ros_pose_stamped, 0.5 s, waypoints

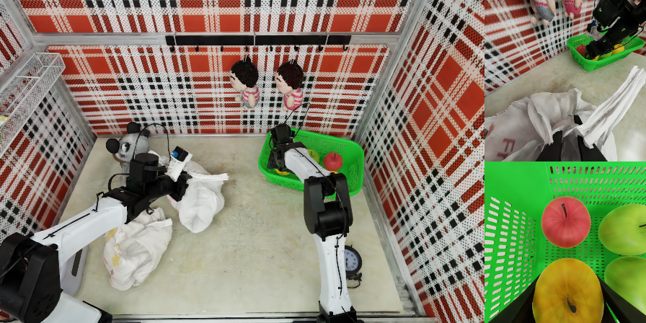R 555 -235 57, 52 -14 -84, -28 -96 -1, 63. L 402 89 186, 64 -58 -50, -67 -75 1, 16. Camera -121 -64 889, 64 -1 -77, -1 -100 0
right_pose: {position: {x: 0.5551, y: -0.2348, z: 0.0565}, orientation: {x: 0.951, y: -0.137, z: 0.276, w: 0.036}}
right_gripper: {position: 0.0629}
left_pose: {position: {x: 0.4020, y: 0.0890, z: 0.1860}, orientation: {x: 0.810, y: -0.306, z: 0.466, w: 0.183}}
left_gripper: {position: 0.0155}

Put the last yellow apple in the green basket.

right_pose: {position: {x: 0.5550, y: -0.2448, z: 0.0445}, orientation: {x: 0.948, y: -0.147, z: 0.280, w: 0.045}}
right_gripper: {position: 0.0516}
left_pose: {position: {x: 0.4020, y: 0.0870, z: 0.1760}, orientation: {x: 0.805, y: -0.313, z: 0.469, w: 0.186}}
left_gripper: {position: 0.0000}
